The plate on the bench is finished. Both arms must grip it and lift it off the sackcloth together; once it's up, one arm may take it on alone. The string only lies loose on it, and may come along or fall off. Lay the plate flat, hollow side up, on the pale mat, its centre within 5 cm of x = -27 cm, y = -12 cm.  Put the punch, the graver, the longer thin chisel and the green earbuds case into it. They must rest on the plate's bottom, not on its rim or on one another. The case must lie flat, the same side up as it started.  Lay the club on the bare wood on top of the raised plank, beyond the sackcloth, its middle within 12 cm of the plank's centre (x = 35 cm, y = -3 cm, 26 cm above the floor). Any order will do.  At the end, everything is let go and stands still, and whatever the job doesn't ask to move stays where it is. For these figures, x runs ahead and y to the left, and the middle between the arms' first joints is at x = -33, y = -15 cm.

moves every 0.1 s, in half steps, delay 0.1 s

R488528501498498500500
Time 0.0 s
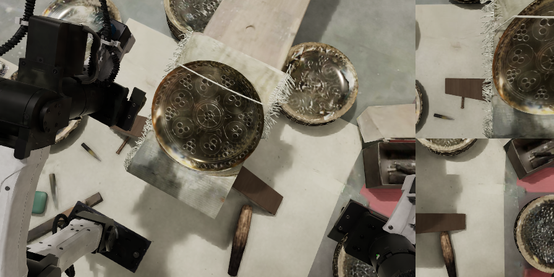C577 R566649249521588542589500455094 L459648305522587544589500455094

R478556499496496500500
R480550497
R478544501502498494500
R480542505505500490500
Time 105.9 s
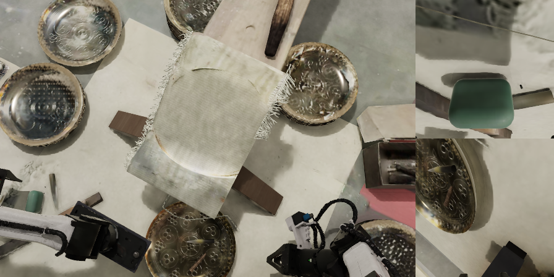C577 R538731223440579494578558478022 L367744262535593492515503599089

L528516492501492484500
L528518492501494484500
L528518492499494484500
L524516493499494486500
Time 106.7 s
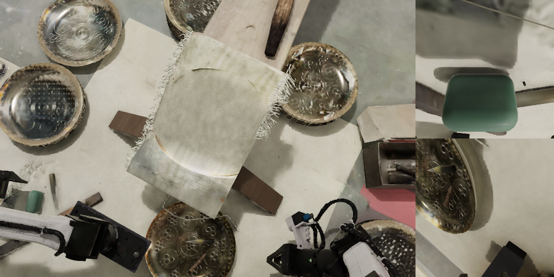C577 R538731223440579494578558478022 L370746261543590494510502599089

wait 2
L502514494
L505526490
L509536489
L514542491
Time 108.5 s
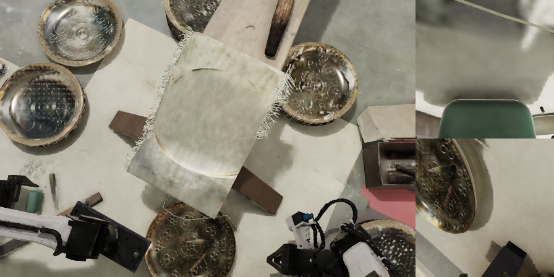C577 R538731223440579494578558478022 L374755259544590494509502600089

L506512502500502502460
L506512500500504502460
L506512500500504502460
L504512498500502502460
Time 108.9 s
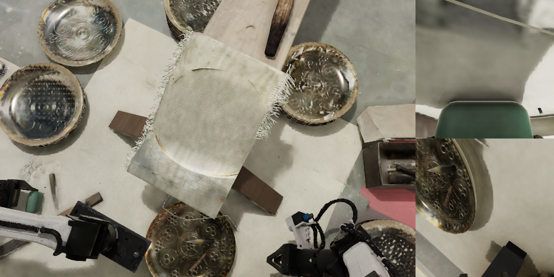C577 R538731223440579494578558478022 L374755259544590495509502600064

L502512498500502502460
L502512498
L504512498
L504512498
L504512498
L504512500
L504512498
L504512498
L504512498
L504512500
L506512500
L504512498
L504512498
L504512498
L504492498501502510490
L502472498501502518490
L494470500502502532490
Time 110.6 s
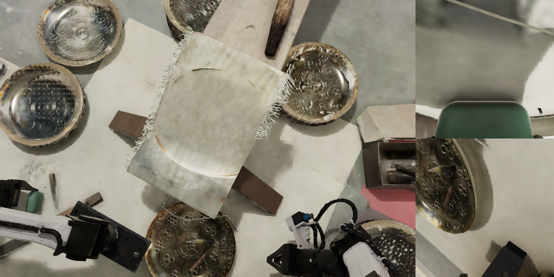C577 R538731223440579494578558478022 L375755259542591495509501600064

L486466501502502540490
L457470510505502556490
L437476518506502566490
L431484516504502570490
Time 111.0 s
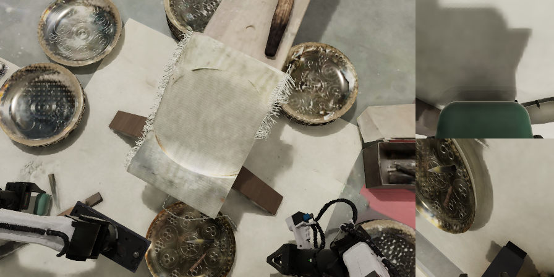C577 R538731223440579494578558478022 L380753258532595497509500600064

L431488514504500570490
L427486514504500572490
L419482517504498574490
L413480519504498578490
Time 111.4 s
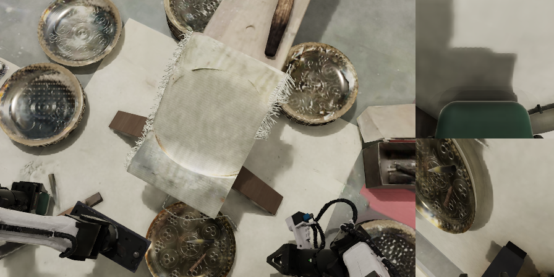C577 R538731223440579494578558478022 L381755258511599499510500600064

L405482519507498580490
L401482522507498582490
L393482522507498586490
L389488524509496590490
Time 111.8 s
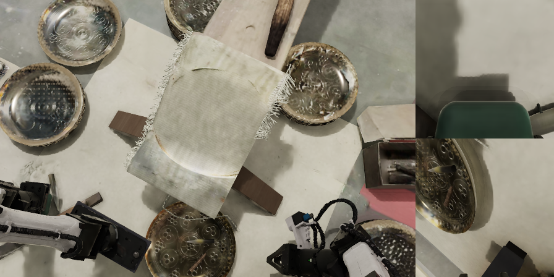C577 R538731223440579494578558478022 L382755258491600500510501599064

L383494525509496594490
L381502525509496584490
L377512525508494576490
L371506527508494566490
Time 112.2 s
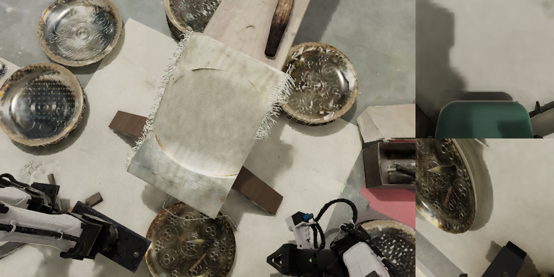C577 R538731223440579494578558478022 L384755258471596503511500599064

L375510525505494556490
L500500500500500500490
L500500500500500500490
L480508503
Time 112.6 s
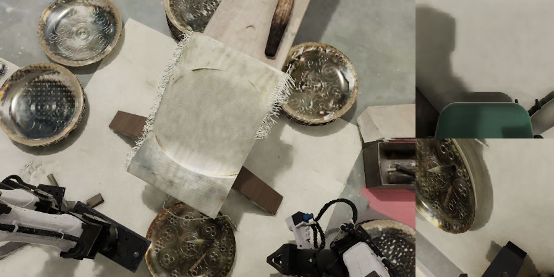C577 R538731223440579494578558478022 L388755256471596502512501599065

L474508505498498508490
L474502503498498508490
L476502503498498508490
L480504501498498506490
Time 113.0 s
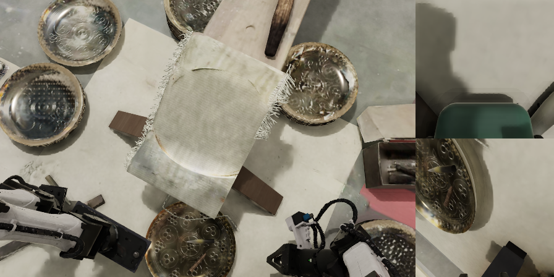C577 R538731223440579494578558478022 L388755256472596503512501599065

L478490503498498506505
L476478503498498506500
L468462506498498508490
L462448506499498510490
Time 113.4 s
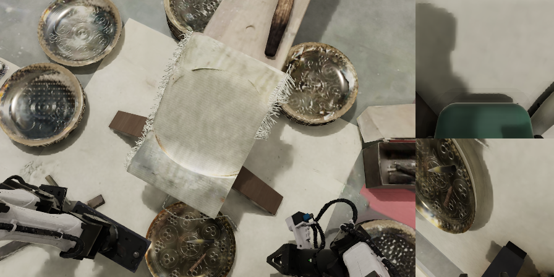C577 R538731223440579494578558478022 L389755256473596502512501599065

L441446513501498518490
L423450518501498526490
L405462521502496532490
L395468522502494538490
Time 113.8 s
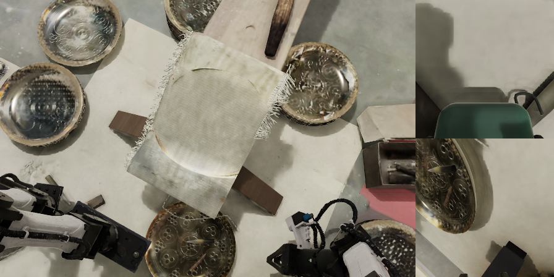C577 R538731223440579494578558478022 L387751257472596502512501599065

L389474522502494542490
L387480522502494544490
L401476520504494540490
L401474522504496540490
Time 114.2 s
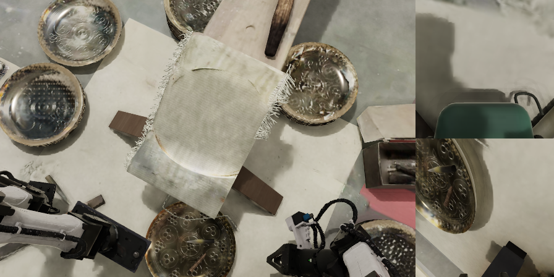C577 R538731223440579494578558478022 L381752258466594502511502599065

L403474522504496540490
L405478519504496538490
L413476517504496534490
L417474515504496532490
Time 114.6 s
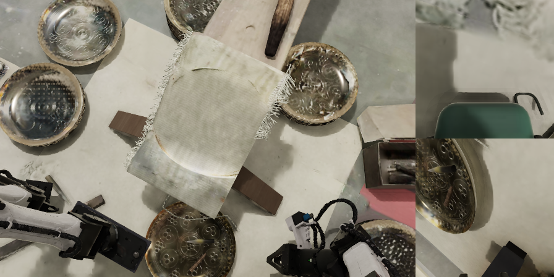C577 R538731223440579494578558478022 L376754260461592502510502599065

L419476515504496532490
L421480513502496532490
L424482510502496530490
L424480510502496530490
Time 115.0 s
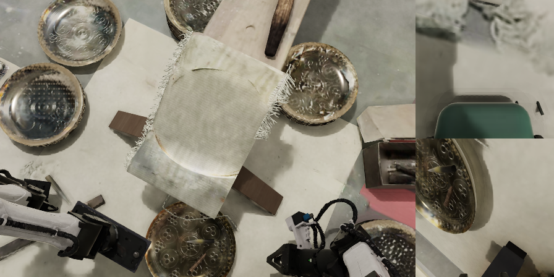C577 R538731223440579494578558478022 L374756260459591503510501600065

L424480510502496530490
L424478510502496530490
L424478510502496530490
L424478510502496530490
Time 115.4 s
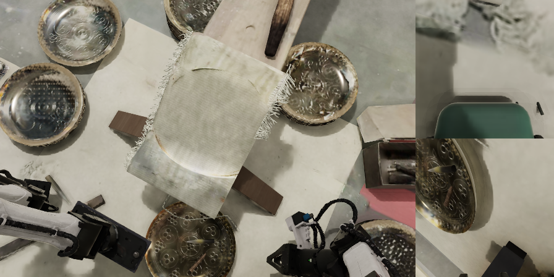C577 R538731223440579494578558478022 L374756260459591503510501600065

L424478510502496528490
L424478510502496528490
L424478510502496528490
L424478510502496528490
L424478510502496528490
L422478510502496528490
L424478510502496528490
L424478510502496528490
L424478510502496528490
L500500500500500500490
hold
L504492500
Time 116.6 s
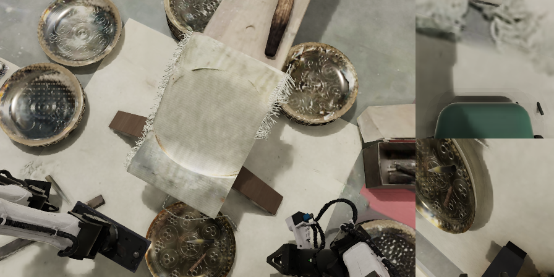C577 R538731223440579494578558478022 L374756260458591503510501600065

L502492500
L500492500
L496490500500500502518
L496490502500500502518
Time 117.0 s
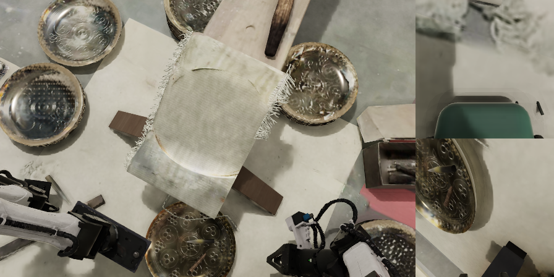C577 R538731223440579494578558478022 L374756260458591503510501600066

L494490502500500504513
L482484509502500508500
L476484509505500510500
L476484509505500510500
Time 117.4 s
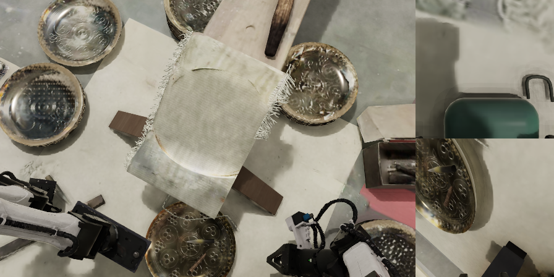C577 R538731223440579494578558478022 L378757259462593502510502599081

L480472509502498506500
L486462509502500500500
L494460504500498494500
L502468500499498488500
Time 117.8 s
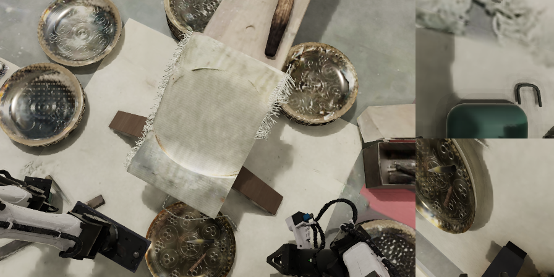C577 R538731223440579494578558478022 L375752260459591503510501600081

L510482497497498480500
L514490497497498476500
L514492495496498472500
L512490493498498472500
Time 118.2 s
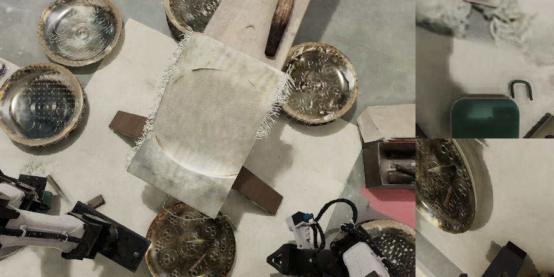C577 R538731223440579494578558478022 L375748260465594502510502599081

L514490493498498470500
L516492495498498468500
L518494497496500464500
L518496495496502462500
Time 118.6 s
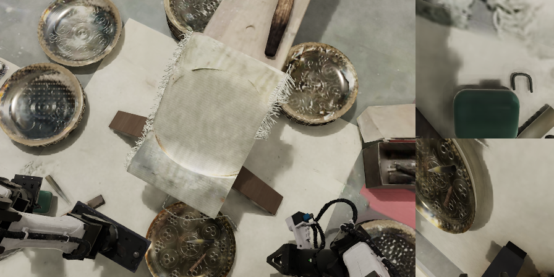C577 R538731223440579494578558478022 L375747260476597501508501600081

L522498493496502460500
L529506488496502456500
L535512488494504462500
L535514490494504470500
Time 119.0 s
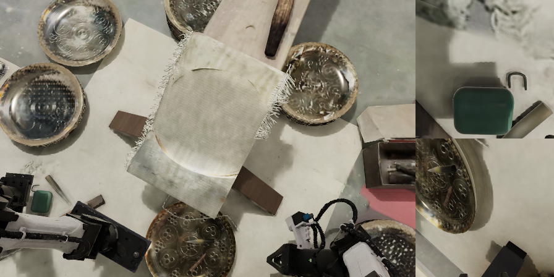C577 R538731223440579494578558478022 L374744260487599500507501600081

L531512490497504480500
L524512493497504484500
L516510495499504488500
L516510495497504488500
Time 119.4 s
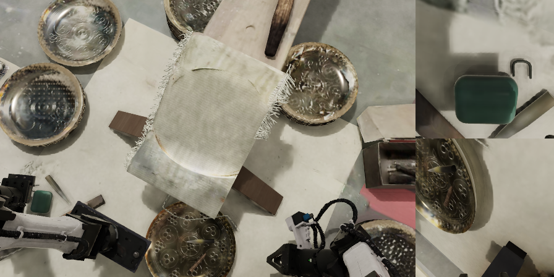C577 R538731223440579494578558478022 L376745260493600499507501600081

L512508495499504490500
L506506498500502494500
hold
hold
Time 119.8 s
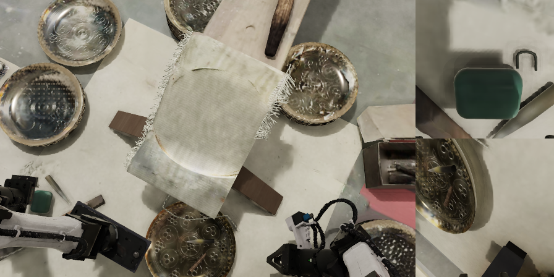C577 R538731223440579494578558478022 L378746259498600499509502600081

hold
hold
L494512504500502500505
L488526507500504500505
L488536507
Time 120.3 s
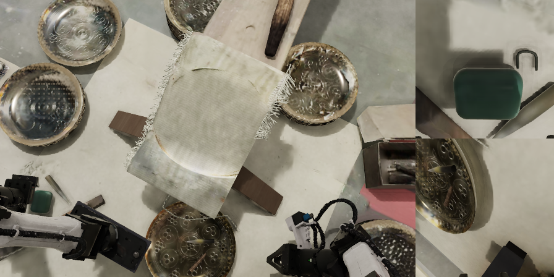C577 R538731223440579494578558478022 L378747259499600498509502600084

L486538507
L484528509502502508500
L480520509503500510500
L480518509503500510500
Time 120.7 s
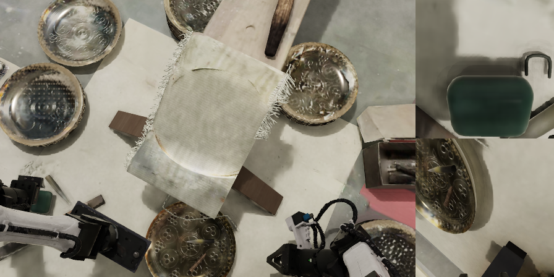C577 R538731223440579494578558478022 L379752259503600497511503599086

L482520509503500510500
L486516507502500508500
L486514507502500508500
L486514507502500508500
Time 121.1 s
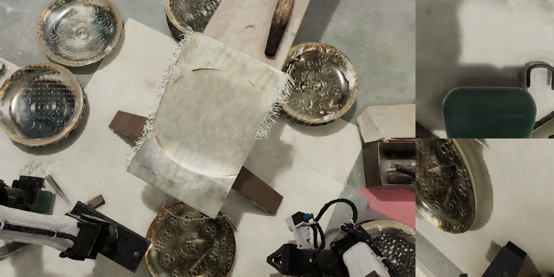C577 R538731223440579494578558478022 L378755259502600497511502599086

L488516507502500508500
L488518507502500506500
L488518507502500506500
L488514507502500506500
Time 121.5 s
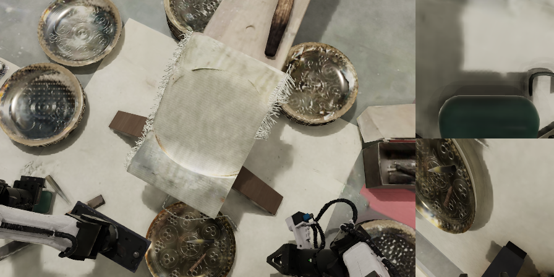C577 R538731223440579494578558478022 L378757259502600498511502599086

L488508507502500508500
L486504507502500508500
L486502507502500508460
L490502507500500506460
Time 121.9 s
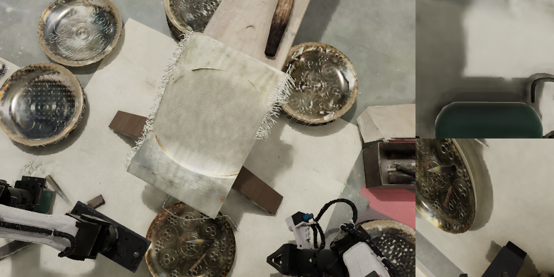C577 R538731223440579494578558478022 L378758259501600498511502599077

L490502505500500506460
L492502502500500506460
L494502500500500504460
L496502500500500504460
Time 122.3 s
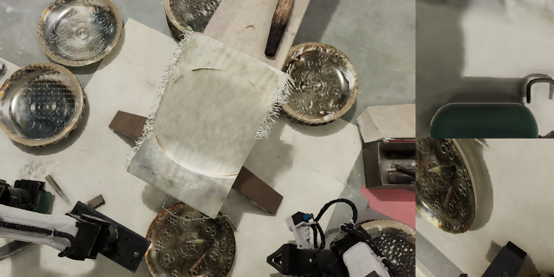C577 R538731223440579494578558478022 L378758260501600498511501599065

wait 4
L498472500
L498442500
L502410502500510502490
L510386501500520500490
L534390500496536494490
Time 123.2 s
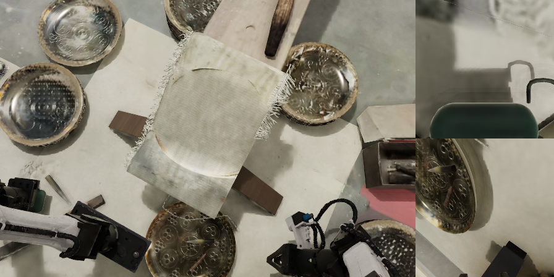C577 R538731223440579494578558478022 L374752261495600501512500599065

L556406497493548486490
L574418498491556482490
L582420497491558482490
L590418499493560484490
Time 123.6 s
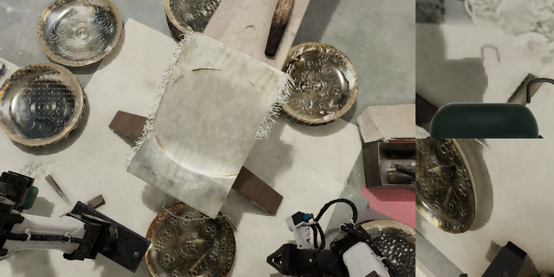C577 R538731223440579494578558478022 L376738263493600502531500595064

L596418499493562484490
L604422496493562484490
L608426494491560482490
L614428492491560482490
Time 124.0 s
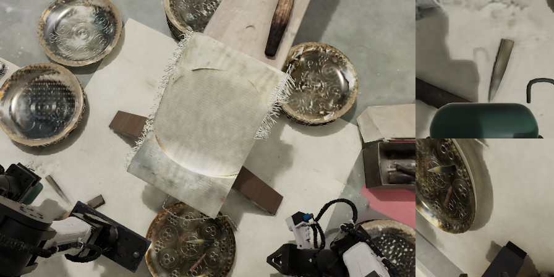C577 R538731223440579494578558478022 L385726266493600503557502582064

L616430489491558482490
L617432487491558482490
L619434485491558482490
L619436483491558484490
